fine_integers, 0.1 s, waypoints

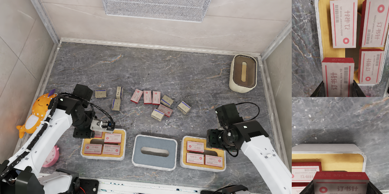R 206 -249 116, 13 -1 -99, -6 -100 0, 67. L 205 247 115, 1 -14 -99, -100 -4 -1, 37. Camera -25 29 917, 45 2 -89, 9 -100 2
20556,-24867,11639,31306,-995,1995,6745,20525,24705,11502,21980,-21104,1577,3741

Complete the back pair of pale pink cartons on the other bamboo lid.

19461,-25711,9266,31343,-755,2103,5224,19863,24902,8952,21781,-21197,1811,2157
